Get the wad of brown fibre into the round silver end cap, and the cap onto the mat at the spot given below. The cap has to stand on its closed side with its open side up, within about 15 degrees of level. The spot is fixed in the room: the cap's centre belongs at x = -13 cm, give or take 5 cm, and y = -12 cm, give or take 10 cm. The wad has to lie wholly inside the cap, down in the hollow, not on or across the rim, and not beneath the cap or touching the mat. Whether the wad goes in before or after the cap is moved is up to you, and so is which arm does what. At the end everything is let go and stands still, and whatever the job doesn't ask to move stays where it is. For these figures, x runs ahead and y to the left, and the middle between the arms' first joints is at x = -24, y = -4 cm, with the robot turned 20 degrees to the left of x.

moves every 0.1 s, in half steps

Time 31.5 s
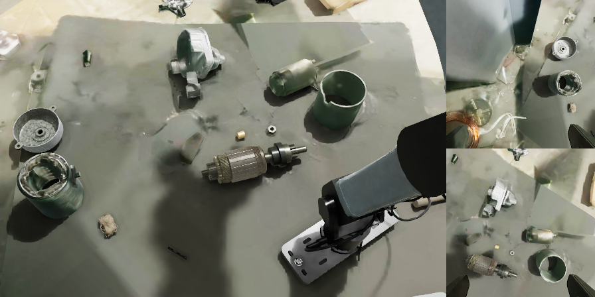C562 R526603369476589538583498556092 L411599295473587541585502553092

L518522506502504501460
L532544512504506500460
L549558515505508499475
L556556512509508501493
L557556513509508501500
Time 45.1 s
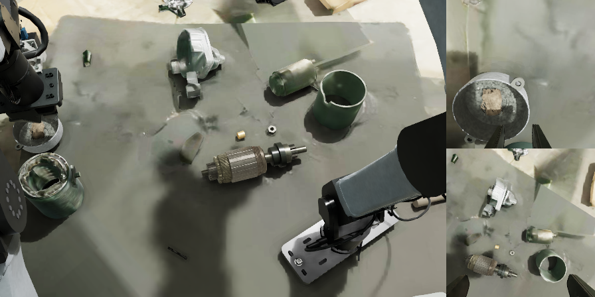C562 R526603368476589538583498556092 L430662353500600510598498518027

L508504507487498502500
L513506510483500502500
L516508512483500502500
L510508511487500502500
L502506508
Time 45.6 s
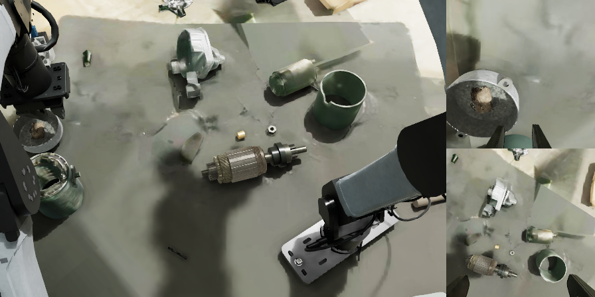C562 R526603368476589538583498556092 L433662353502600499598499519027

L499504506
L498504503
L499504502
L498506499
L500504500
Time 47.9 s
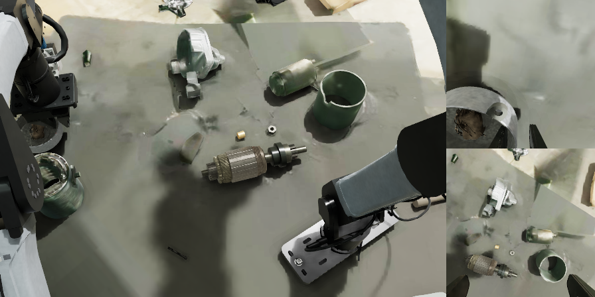C562 R526603368476589538583498556092 L433670354500600498598500519022

L502504492
L502504492
L502502492
L501498498501500498479
L500496500503500499479
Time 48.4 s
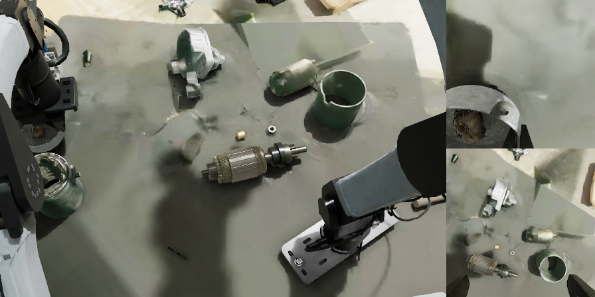C562 R526603368476589538583498556092 L433671353500600496598501519004

L500494500503500499495
L502494501
L502494501
L502496501
L502496501
L502496501
L502496501
L502496501
L500496500
L502496501
L502496501
L502496501
L502496501
L500496500
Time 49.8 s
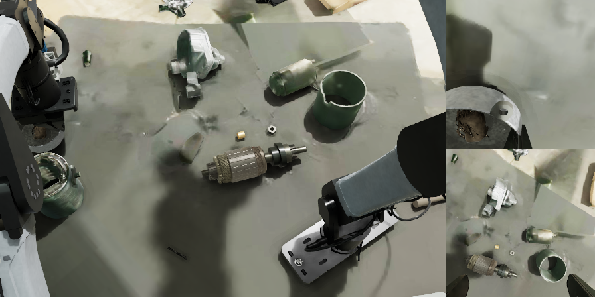C562 R526603368476589538583498556092 L433671353500600497598501519003

L500496500
hold
hold
hold
hold
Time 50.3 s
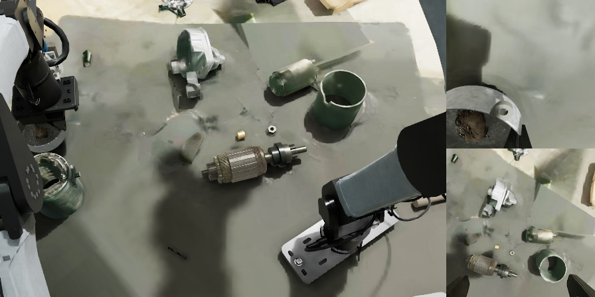C562 R526603368476589538583498556092 L434671353501600497598500519003

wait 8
L506478501
L515458502
L539446509
L561438527510498503498
L564444529510496503498
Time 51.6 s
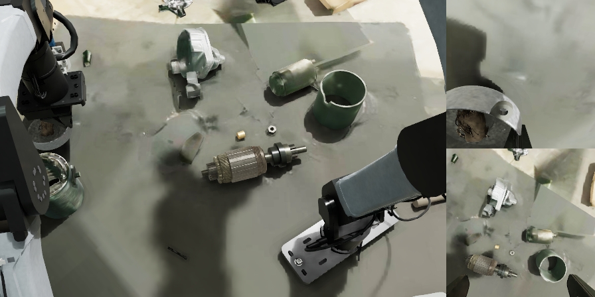C562 R526603368476590538583498556092 L440665352501600495598500518003

L572460524510492503498
L574474520507486504498
L570484515505484503498
L576490510503484502498
L578490502503484502498
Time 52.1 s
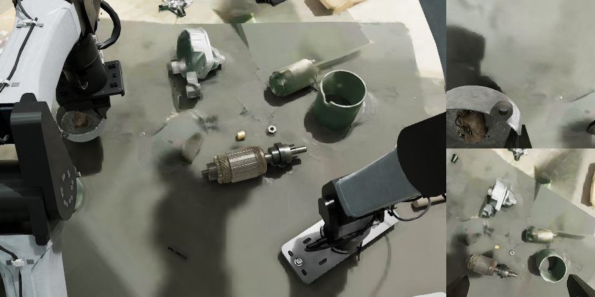C562 R526603368476590538583498556092 L456662353500600497598500522003

L571490498503484502498
L572494480502484501498
L570500467502482501498
L561502466500482500498
L559500458500484500498
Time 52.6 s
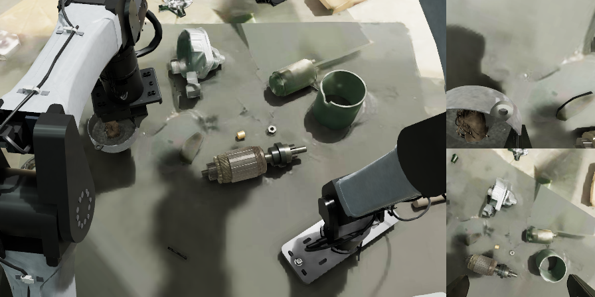C562 R526603368476590538583498556092 L470660347500600497596501528003

L558502453502484501498
L552502451502484501498
L552502447502484501498
L550504443500482500498
L544506445499484502498
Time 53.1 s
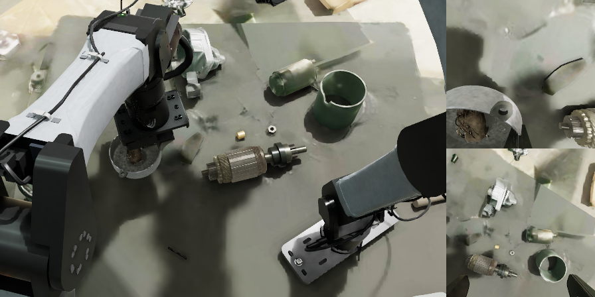C562 R526603368476590538583498556092 L480660335500600497594501534003

L549506445500484500498
L552506443500484500498
L549506448499484502498
L555506449499484502498
L559510451500482500498
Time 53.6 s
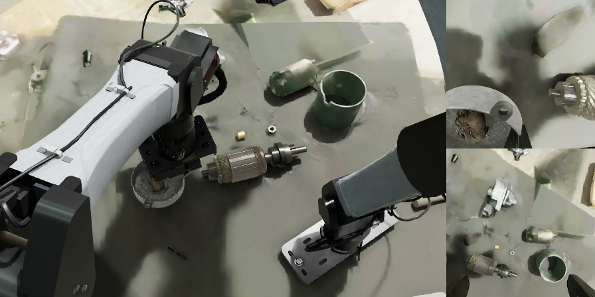C562 R526603368476590538583498556092 L491659323500600498592501539003

L553510452499482502498
L559510456499482502498
L565510460500482500498
L563512463499482502498
L562522465499484502498
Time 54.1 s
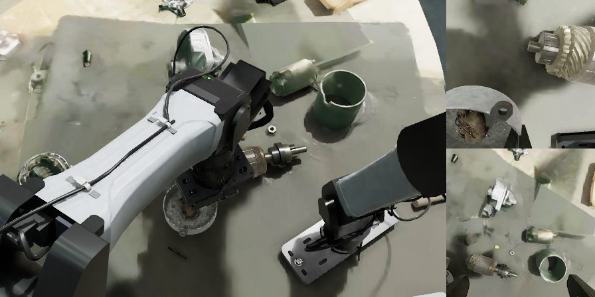C562 R526603368476590538583498556092 L504659314500600498589501545003

L556530468499484502498
L551534472499486502498
L538532478496486502498
L524540486495488504498
L515546490495492504498
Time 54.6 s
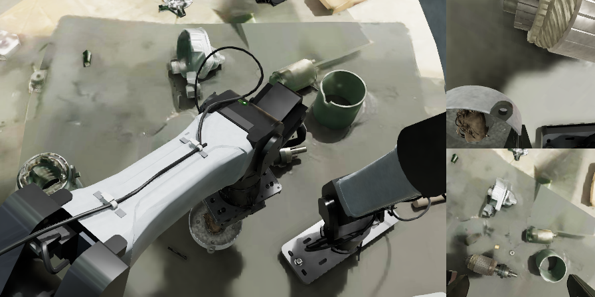C562 R526603368476590538583498556092 L512661309502600501587498550003

L511552490494494506498
L509552489491496507498
L509550489491498507498
L508552491491498507498
L509552489491498507498
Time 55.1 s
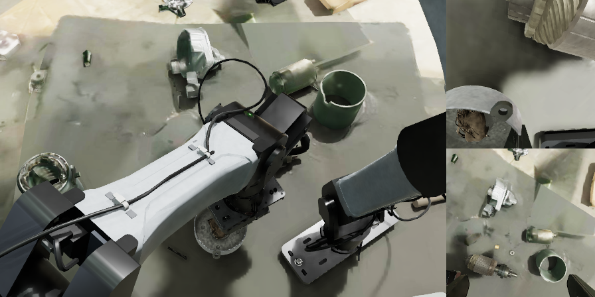C562 R526603368476590538583498556092 L514665309502600501586497551003

L508552491491498507498
L506546490491498507498
L503542490491498507498
L502536492491500507498
L502536492491500507498
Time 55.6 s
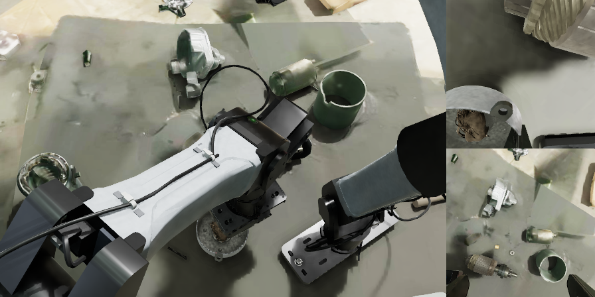C562 R526603368476590538583498556092 L514667308502600501586498551003

L502536492491500507498
L502536492491500507498
L501528494494500506498
L501514498
L500504500
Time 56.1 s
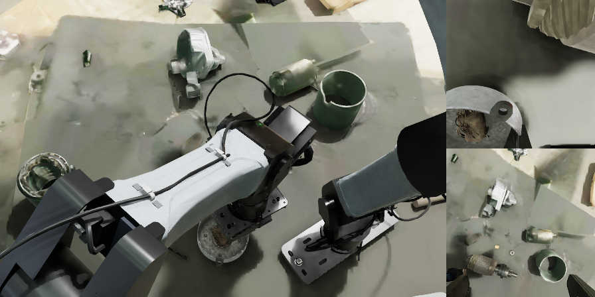C562 R526603368476590538583498556092 L515671307499600498586502551003

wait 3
L502504501
L502506501
L500504500500500500518
L498502499500500500518
L498502499500500500512
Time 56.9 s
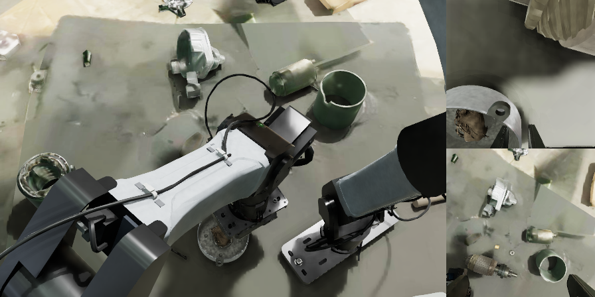C562 R526603368476590538583498556092 L515671308499600498586502551020

hold
L497502498
L497502498
L498482499
L498460499
L502426504501500498510
